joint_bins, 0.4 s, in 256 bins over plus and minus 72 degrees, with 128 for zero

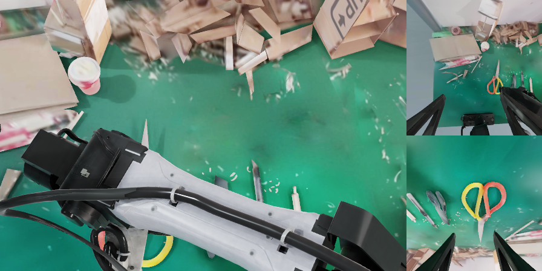R joints 59 115 97 -72 7 -113, 217 88 104, 10 -5 -99, 15 99 -3, 61. L joints 12 76 99 -85 7 10, 270 267 313, 49 -2 -87, -1 -100 1, 92. Camera 53 14 803, 36 -3 -93, -7 -100 0

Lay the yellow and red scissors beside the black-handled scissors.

109 112 121 114 122 129 223 128 128 128 128 128 128 255
